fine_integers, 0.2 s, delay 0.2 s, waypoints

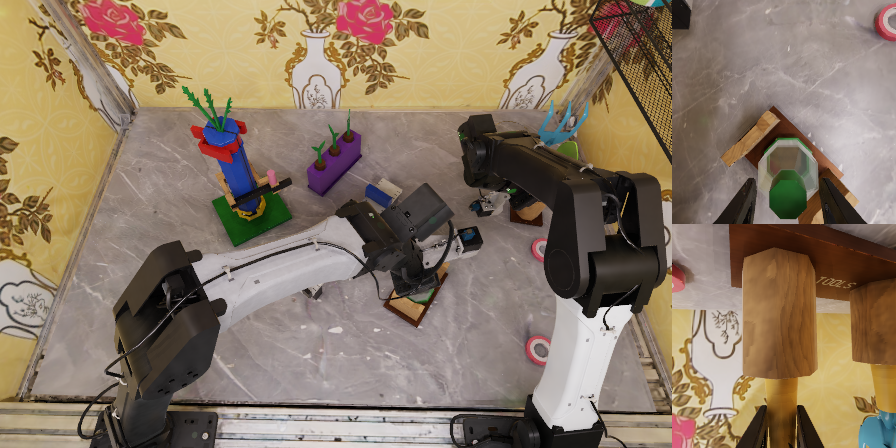R 446 -403 106, 16 -88 -45, 98 17 1, 19. L 263 -148 101, 11 -49 -86, -98 -20 -2, 45. Camera 10 -9 726, 49 3 -87, 2 -100 -2
44646,-40306,10600,13897,16439,-8358,1854,26269,-14784,10057,21302,-17551,5930,4507

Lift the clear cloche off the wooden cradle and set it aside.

44446,-40311,10400,13926,16427,-8295,4518,26297,-14749,9899,21320,-17409,5957,3466
